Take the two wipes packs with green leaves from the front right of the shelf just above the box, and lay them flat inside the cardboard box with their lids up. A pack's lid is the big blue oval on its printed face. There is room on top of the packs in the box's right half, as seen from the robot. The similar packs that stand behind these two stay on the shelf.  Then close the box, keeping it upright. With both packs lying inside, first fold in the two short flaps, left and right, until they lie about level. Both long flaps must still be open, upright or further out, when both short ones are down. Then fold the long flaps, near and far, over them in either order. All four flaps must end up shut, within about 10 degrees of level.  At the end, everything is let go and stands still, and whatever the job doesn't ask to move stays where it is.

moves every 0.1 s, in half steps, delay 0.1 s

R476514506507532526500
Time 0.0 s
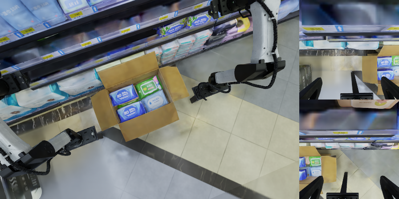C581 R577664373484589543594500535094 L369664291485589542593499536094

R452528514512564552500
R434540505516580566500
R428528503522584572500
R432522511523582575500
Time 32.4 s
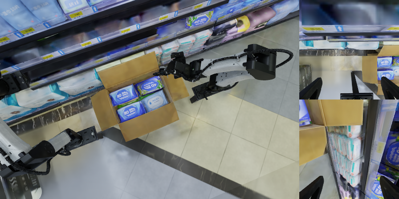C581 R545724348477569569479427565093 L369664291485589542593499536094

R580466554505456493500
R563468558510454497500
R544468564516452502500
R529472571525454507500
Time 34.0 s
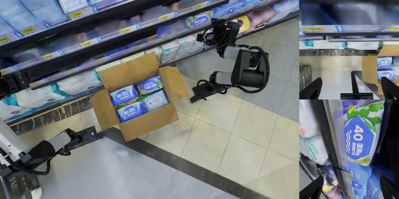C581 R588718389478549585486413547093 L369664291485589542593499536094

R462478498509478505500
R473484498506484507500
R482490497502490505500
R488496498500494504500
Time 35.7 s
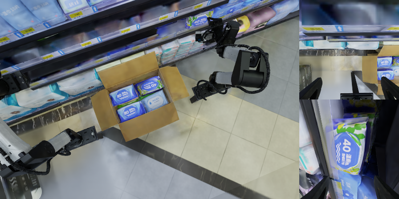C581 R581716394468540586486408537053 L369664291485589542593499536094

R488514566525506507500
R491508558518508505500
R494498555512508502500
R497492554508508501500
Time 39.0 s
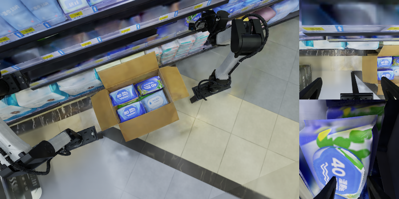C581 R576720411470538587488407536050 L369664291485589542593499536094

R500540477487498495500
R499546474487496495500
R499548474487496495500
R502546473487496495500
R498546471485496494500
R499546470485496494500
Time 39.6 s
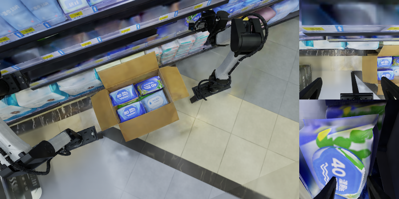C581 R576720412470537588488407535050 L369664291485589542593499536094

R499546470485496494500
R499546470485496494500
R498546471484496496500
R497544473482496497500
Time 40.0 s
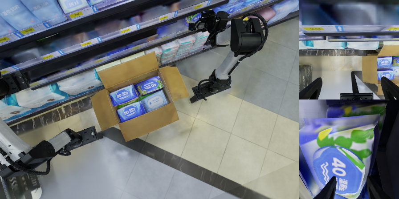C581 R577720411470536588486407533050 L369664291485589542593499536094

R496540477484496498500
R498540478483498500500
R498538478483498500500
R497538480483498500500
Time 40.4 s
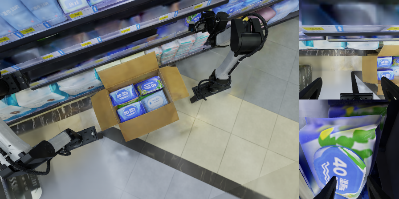C581 R577720411470536588486407533050 L369664291485589542593499536094

R499538480483498500500
R499538480483498500500
R499536480483498500500
R499536480483498500500
R499536480483500500500
R497536480483498500500
R499536480483500500500
R499536480483500500500
R499536480483500500500
R500500500500500500500
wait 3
R498514493491498501500
R498526489485494501500
R499530485480494501500
R501532485478494502500
R501530485480494503500
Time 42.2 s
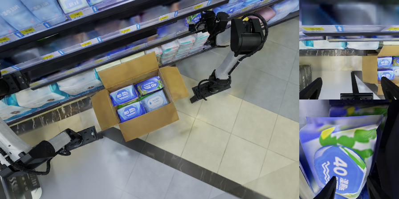C581 R577720411469536588484407533050 L369664291485589542593499536094

R502528484482496502500
R503528475482496502500
R506528468480496501500
R509530460480496501500
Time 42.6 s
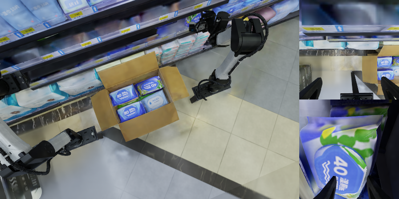C581 R577720411468537587483407533050 L369664291485589542593499536094

R511530455480496501500
R511530455480496503500
R509532454480496503500
R508532456480498503500
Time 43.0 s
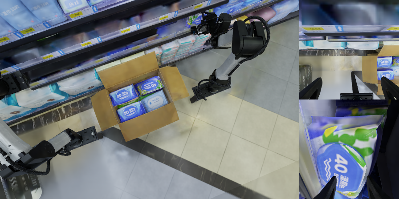C581 R579720407468538587482408534050 L369664291485589542593499536094

R508532456480498503500
R505532464480498503500
R503530465480498503500
R503530465480498503500
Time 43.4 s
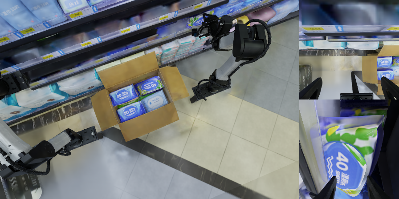C581 R580721404468539586482408535050 L369664291485589542593499536094

R503530463480498503500
R505528464481500504500
R505526464481500504500
R506526468481500504500
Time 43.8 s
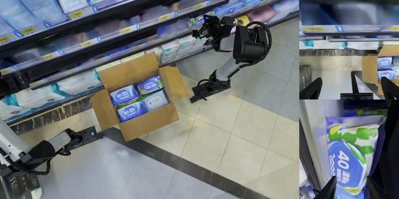C581 R581721401468540586482408536050 L369664291485589542593499536094

R504526474484500503500
R500526477484498503500
R500524478484500503500
R501524479484500503500
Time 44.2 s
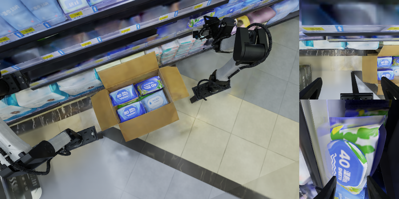C581 R581721400468541586482409537050 L369664291485589542593499536094

R501524479483500504500
R501524481486500503500
R499524485488500504500
R499522487488500504500
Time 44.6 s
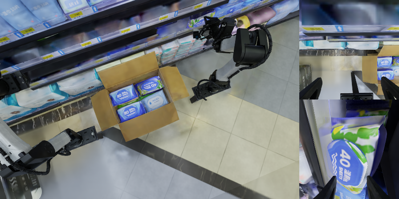C581 R581721400468542585482409538050 L369664291485589542593499536094

R499522487489500502500
R499522487489500502500
R499522487489500502500
R499522487489500502500
R499522487489500502500
R499522487489500502500
R499522487489500502500
R499522487489500502500
R499522487489500502500
R499526485489500502500
R503528482489498502500
R502530477487498501500
R504532474487500501500
R504532472485500501500
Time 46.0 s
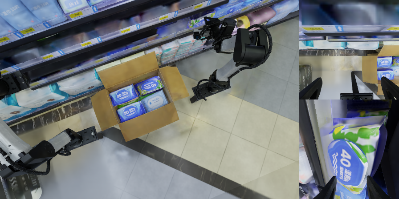C581 R582721399467542585482409537050 L369664291485589542593499536094

R506530472485500501500
R506530472485500501500
R505534470485500501500
R505534470485500501500
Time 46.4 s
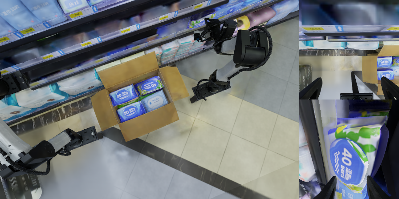C581 R583722397467542585481409537050 L369664291485589542593499536094

R505534470485502501500
R505534470484502503500
R507536471484502503500
R505534476484502503500
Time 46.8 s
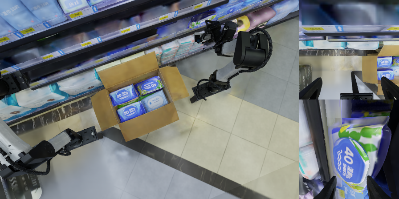C581 R584722394467542584482409538050 L369664291485589542593499536094

R503532480487502501500
R501528485487502501500
R501528485487502501500
R501526487487502501500
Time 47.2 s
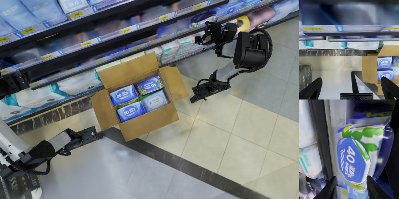C581 R584723393467543584482410539050 L369664291485589542593499536094

R500524489487502499500
R500524489487502499500
R500524489487502499500
R500524489489502502500
R500524489489502502500
R500524489489502502500
R501522492489502500500
R501522492489502500500
R502518494489502500500
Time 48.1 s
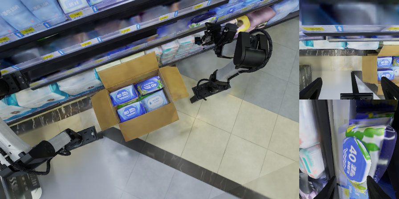C581 R583732388467554577483416552050 L369664291485589542593499536094

R503484514507502498500
R505442543527500497500
R506436547531500497500
R500500500500500500500
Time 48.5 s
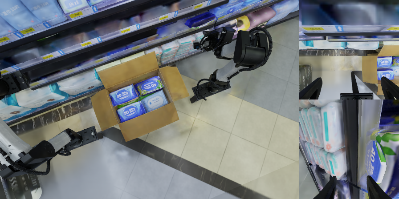C581 R583735386467558574484419557050 L369664291485589542593499536094

R500500500
hold
R501494503
R501490509507500498500
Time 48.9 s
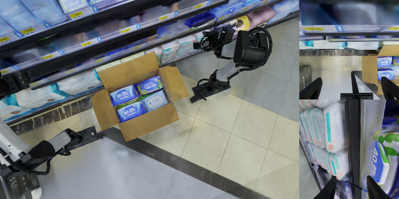C581 R583737384467561572484421560050 L369664291485589542593499536094

R500486511509500499500
R502486511509500499500
R502486511509500499500
R508472495508496495540
R518460481507494492540
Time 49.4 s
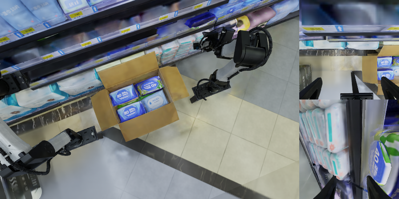C581 R584736384467561572484421559070 L369664291485589542593499536094

R522446481504496491524
R519452479497498492505
R499456504489496494500
R491448529489498496500
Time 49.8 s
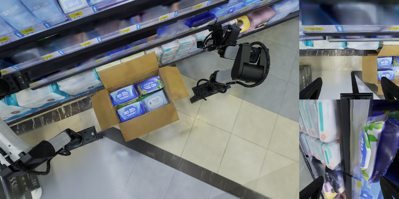C581 R588724385472559576479419555093 L369664291485589542593499536094

R485446552497498497500
R479450561506500500500
R480484552507502503500
R484510547508502507500
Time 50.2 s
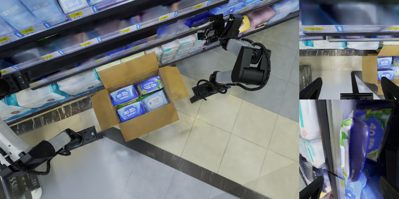C581 R585717393471557577476418552093 L369664291485589542593499536094

R487518544507504505500
R489510547509504504500
R487504546509504504500
R490498548509504504500
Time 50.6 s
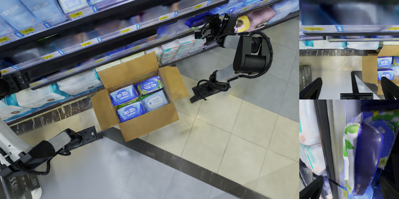C581 R583724397470559575477419554093 L369664291485589542593499536094

R494494545509504504500
R495492536509504504500
R493496529507502503500
R493500525506502502500
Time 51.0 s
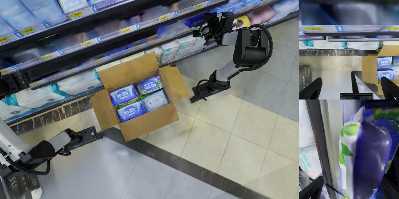C581 R582726401471558576477419553093 L369664291485589542593499536094

R493502525
R493502525503502503500
R493498523
R495492519505502504500
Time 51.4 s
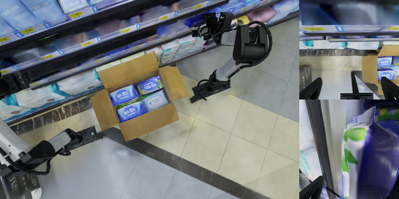C581 R581728402470559575477419554093 L369664291485589542593499536094

R495490518505502504500
R496490516505502504500
R496492516505502504500
R497492514505502504500
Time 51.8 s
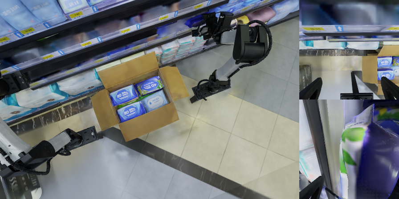C581 R581727402470558576477419554093 L369664291485589542593499536094

R498492512
R499494508
R498496506
hold
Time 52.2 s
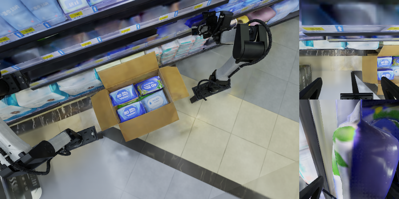C581 R581726404470556577479417552093 L369664291485589542593499536094

hold
hold
hold
R499494504498500499492
R496484509498500499492
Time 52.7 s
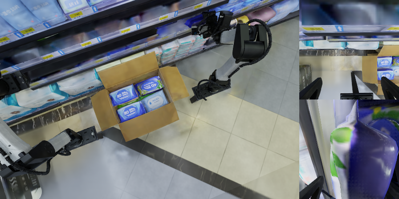C581 R581726404470556577479417552091 L369664291485589542593499536094

R496486509498500499484
R498494499496500499484
R499496497498500499484
R497490501500498500484
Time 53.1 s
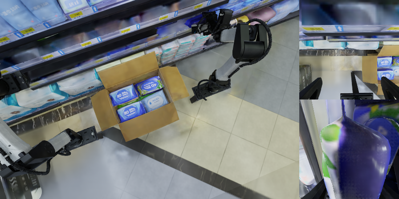C581 R581726405471557577478418553068 L369664291485589542593499536094

R497488503502498501484
R496484505504498500484
R493480506506496500484
R493480508508496501484
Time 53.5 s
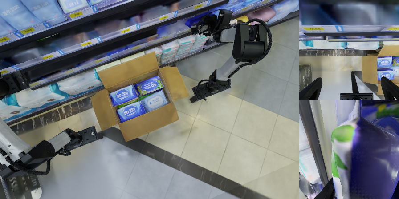C581 R581728404472561575478420557046 L369664291485589542593499536094

R495468496507496503484
R499458487506494502484
R502448473506494502484
R505440459504494501484
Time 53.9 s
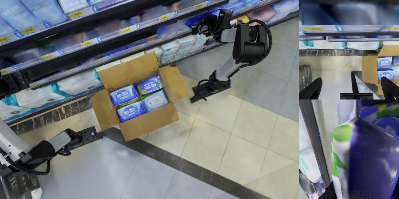C581 R581725402472562574479421558041 L369664291485589542593499536094

R511436438506492502492
R518434419505490504492
R523438406503490503492
R522442402499492502490
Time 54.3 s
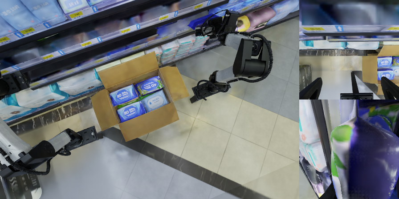C581 R587716391475562574480421559040 L369664291485589542593499536094

R496462392481492495490
R471484380462492488490
R436502375442490478490
R422500378432492470490
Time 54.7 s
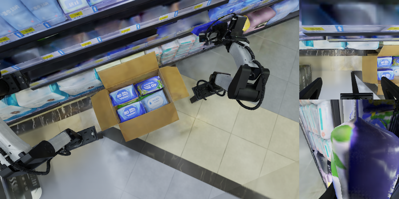C581 R580714374476577559471436571040 L369664291485589542593499536094

R417494385433498468490
R425494388433506468490
R430510390433512468490
R430518390435516469490
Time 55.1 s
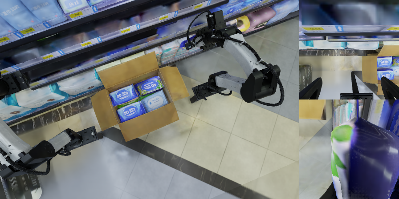C581 R563713361482593533457463582039 L369664291485589542593499536094

R429522390440518471490
R426520391446520473490
R424522390448522474490
R425522388448520474490
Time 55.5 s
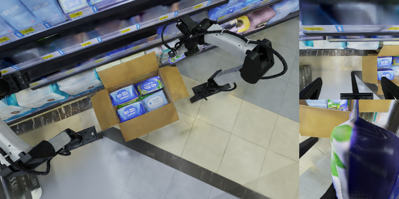C581 R545718347494600508454491588038 L369664291485589542593499536094

R425522382444520472490
R425518375442518472490
R427516372440516471490
R431514371439514470490
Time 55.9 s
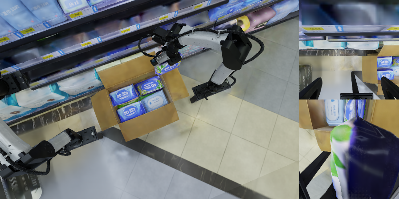C581 R526724333504599487457513589039 L369664291485589542593499536094

R442522377439512470490
R453528386439510470490
R474540398445508471490
R487548410449506472490
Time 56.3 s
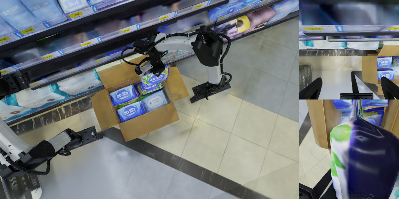C581 R509736319511593465460536584039 L369664291485589542593499536094

R503558420453504472490
R505564429455502472490
R512534445463502480490
R518500458471502485490
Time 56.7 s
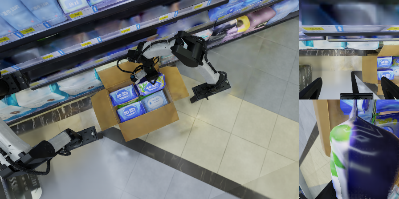C581 R506749313519587455463548580039 L369664291485589542593499536094

R524470464476504489490
R525462467478504490490
R527464468479502488490
R530464466477502487490
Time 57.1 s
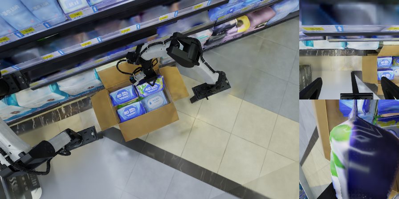C581 R505750313518587454463549579039 L369664291485589542593499536094

R531464469480502486490
R533466474482500485490
R533470480487500484490
R529474485490500488490
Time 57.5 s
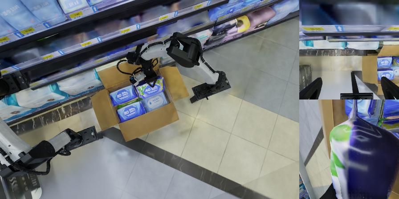C581 R506748310519584448465555576039 L369664291485589542593499536094

R523480491495500490490
R519484496497500492490
R513488499
R506490500
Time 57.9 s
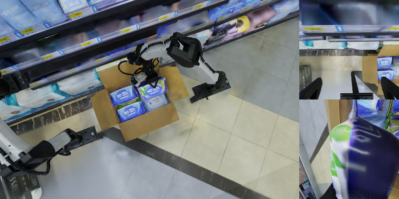C581 R509746308522581446467559574039 L369664291485589542593499536094

R502494501
hold
hold
hold
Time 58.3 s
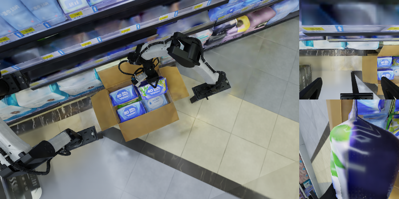C581 R509745308522581446467559574039 L369664291485589542593499536094

hold
R499524497
R498548493499500502490
R502568490496502500490
R507588488494502500490
R513602483493502495490
R518614481492502493490
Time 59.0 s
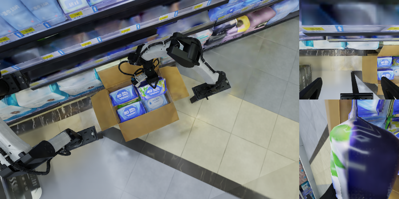C581 R509750308520581445467559574039 L369664291485589542593499536094

R520614482492502493490
R519610479491502495490
R517604477493502495490
R519600473495502496490
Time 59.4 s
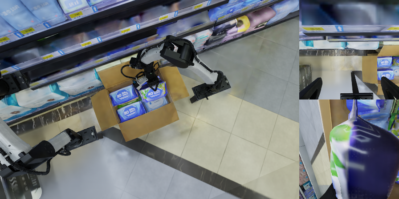C581 R510761306521579442468561572039 L369664291485589542593499536094

R517582477
R520576475
R519574477498502495490
R522574476498504493490
